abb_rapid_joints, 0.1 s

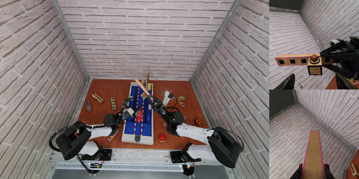R joints 39 75 28 75 -3 57, 269 -40 349, 61 65 45, 66 -10 -74, 31. L joints -44 79 22 88 12 27, 237 33 337, 46 -73 50, -55 -68 -48, 69. Camera -118 50 890, 63 1 -78, 2 -100 1
T_ROB_R: MoveAbsJ [39.4,75.0,27.5,74.5,-3.4,57.3], vmax, fine, tool0;
T_ROB_R: g_MoveTo 30.8;
T_ROB_L: MoveAbsJ [-43.8,78.5,22.5,87.8,12.2,27.1], vmax, fine, tool0;
T_ROB_L: g_MoveTo 69.2;

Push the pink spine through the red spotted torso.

T_ROB_R: MoveAbsJ [35.2,70.7,29.5,69.9,-3.4,57.5], vmax, fine, tool0;
T_ROB_R: g_MoveTo 0.0;
T_ROB_L: MoveAbsJ [-47.6,70.4,20.7,75.4,3.4,26.2], vmax, fine, tool0;
T_ROB_L: g_MoveTo 70.4;
